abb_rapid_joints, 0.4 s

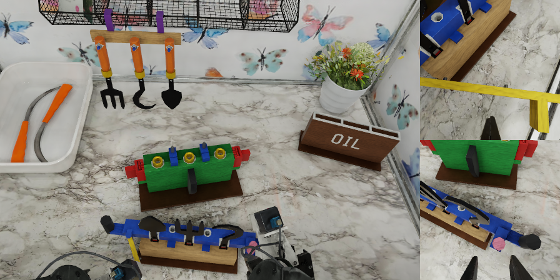R joints 68 53 37 -42 31 40, 162 -126 141, 65 25 -72, 33 -94 -2, 35. L joints -62 42 20 -26 -1 0, 111 107 79, 33 -57 -75, -87 -49 -1, 0. Camera 1 -4 698, 59 -7 -80, -3 -100 6
T_ROB_R: MoveAbsJ [68.2,52.8,37.2,-41.7,30.7,39.7], vmax, fine, tool0;
T_ROB_R: g_MoveTo 35.2;
T_ROB_L: MoveAbsJ [-61.7,42.0,19.7,-26.4,-0.7,-0.3], vmax, fine, tool0;
T_ROB_L: g_MoveTo 0.0;

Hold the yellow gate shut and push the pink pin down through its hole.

T_ROB_R: MoveAbsJ [68.3,52.3,36.0,-41.8,32.6,40.0], vmax, fine, tool0;
T_ROB_R: g_MoveTo 35.9;
T_ROB_L: MoveAbsJ [-62.2,41.3,19.2,-24.2,1.0,0.2], vmax, fine, tool0;
